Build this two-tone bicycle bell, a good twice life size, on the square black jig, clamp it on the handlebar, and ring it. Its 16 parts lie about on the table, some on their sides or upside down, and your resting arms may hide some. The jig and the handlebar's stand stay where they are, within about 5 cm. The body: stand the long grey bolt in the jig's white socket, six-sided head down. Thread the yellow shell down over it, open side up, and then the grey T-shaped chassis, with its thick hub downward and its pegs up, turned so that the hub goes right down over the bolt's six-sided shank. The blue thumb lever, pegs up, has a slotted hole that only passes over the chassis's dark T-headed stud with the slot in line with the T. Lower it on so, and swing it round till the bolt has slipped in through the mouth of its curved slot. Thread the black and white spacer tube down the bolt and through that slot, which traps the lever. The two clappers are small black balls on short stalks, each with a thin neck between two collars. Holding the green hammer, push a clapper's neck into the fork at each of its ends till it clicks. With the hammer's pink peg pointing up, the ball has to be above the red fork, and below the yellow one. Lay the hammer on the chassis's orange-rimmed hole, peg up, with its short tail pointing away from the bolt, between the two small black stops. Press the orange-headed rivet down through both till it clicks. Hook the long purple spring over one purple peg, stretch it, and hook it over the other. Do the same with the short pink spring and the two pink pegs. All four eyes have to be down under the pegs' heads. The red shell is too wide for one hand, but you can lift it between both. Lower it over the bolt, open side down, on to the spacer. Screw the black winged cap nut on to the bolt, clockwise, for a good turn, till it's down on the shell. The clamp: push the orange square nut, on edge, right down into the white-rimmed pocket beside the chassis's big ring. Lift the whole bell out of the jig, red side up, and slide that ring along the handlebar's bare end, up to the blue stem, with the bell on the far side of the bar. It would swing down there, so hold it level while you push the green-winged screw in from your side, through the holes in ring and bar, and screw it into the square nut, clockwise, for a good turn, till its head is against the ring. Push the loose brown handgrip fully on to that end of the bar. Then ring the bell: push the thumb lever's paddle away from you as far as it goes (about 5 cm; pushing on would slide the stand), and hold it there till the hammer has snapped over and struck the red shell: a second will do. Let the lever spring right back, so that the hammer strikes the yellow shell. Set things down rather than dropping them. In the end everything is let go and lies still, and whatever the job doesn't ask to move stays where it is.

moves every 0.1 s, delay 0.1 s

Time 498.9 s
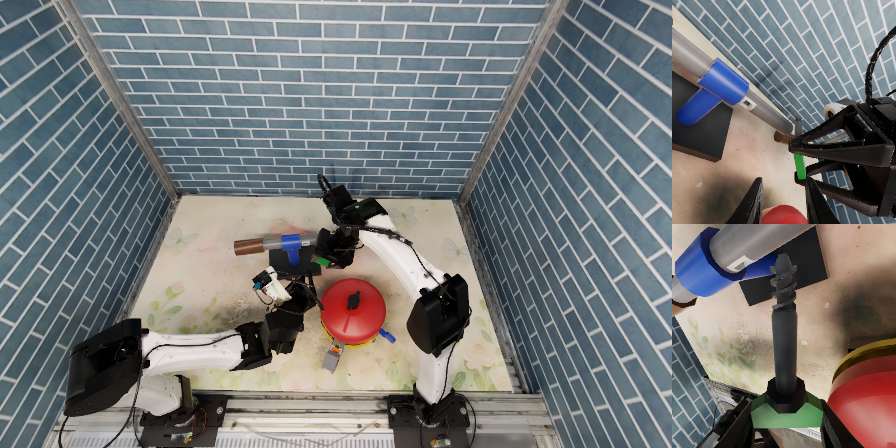C551 R491674360454589504587546482043 L484673351520515597558419500029

R484497492498498503490 L498500501502495493500
R486498494498499503490 L498501500502495494500
R486498494498498503490 L498501500502496495500
R485498494498498503490 L498501500502496495500
